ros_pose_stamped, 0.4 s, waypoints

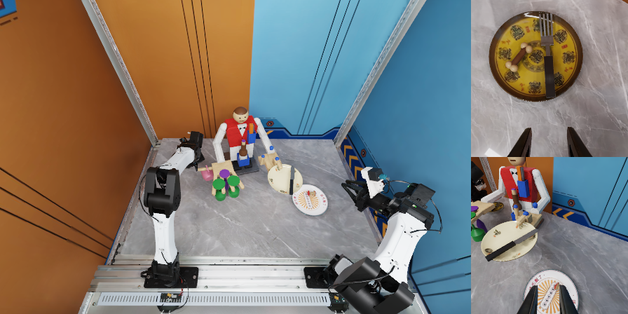R 253 -344 282, 81 51 -29, 54 -84 2, 21. L 517 294 88, 46 27 -84, 54 -84 2, 35. Camera -123 55 885, 64 1 -77, 0 -100 -1
right_pose: {position: {x: 0.2531, y: -0.3440, z: 0.2821}, orientation: {x: -0.770, y: -0.231, z: -0.572, w: 0.161}}
right_gripper: {position: 0.0209}
left_pose: {position: {x: 0.5169, y: 0.2939, z: 0.0880}, orientation: {x: -0.921, y: -0.271, z: -0.270, w: 0.070}}
left_gripper: {position: 0.0349}

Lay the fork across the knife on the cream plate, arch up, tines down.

right_pose: {position: {x: 0.2497, y: -0.3353, z: 0.2844}, orientation: {x: -0.753, y: -0.234, z: -0.588, w: 0.183}}
right_gripper: {position: 0.0205}
left_pose: {position: {x: 0.5287, y: 0.2959, z: 0.0774}, orientation: {x: -0.902, y: -0.296, z: -0.297, w: 0.101}}
left_gripper: {position: 0.0342}
